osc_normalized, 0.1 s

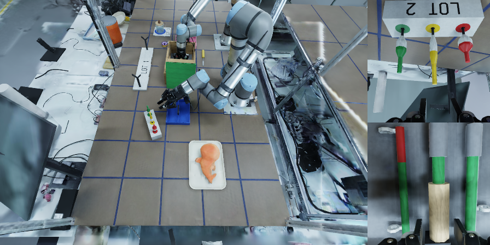R 458 -19 27, 0 1 -100, -100 4 0, 40. L 576 578 224, 81 32 -49, -37 93 0, 33. Camera 455 1131 1014, -2 -48 -87, -100 -1 3

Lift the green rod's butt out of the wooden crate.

[0.000, 0.000, 0.000, 0.000, 0.000, 0.000, 0.05, 0.000, 0.000, 0.000, 0.000, 0.000, 0.000, 0.23]
